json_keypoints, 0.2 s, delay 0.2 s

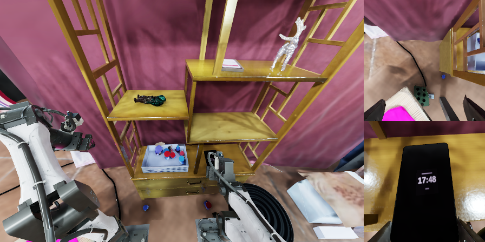R 266 -244 460, 74 -8 -67, -10 -99 0, 75. L 275 389 697, 49 1 -87, 1 -100 0, 92. Camera -83 0 1107, 78 -8 -62, -8 -100 4
{"right": {"points": [177.3, -234.0, 540.7, 270.6, -196.5, 459.8, 260.7, -290.8, 460.2]}, "left": {"points": [215.9, 388.5, 801.3, 275.2, 333.2, 696.6, 274.3, 445.0, 696.8]}}

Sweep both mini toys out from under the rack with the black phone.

{"right": {"points": [209.6, -242.1, 481.8, 304.6, -223.6, 405.9, 299.6, -277.5, 405.8]}, "left": {"points": [215.9, 388.5, 801.4, 275.2, 333.2, 696.8, 274.3, 445.0, 696.9]}}
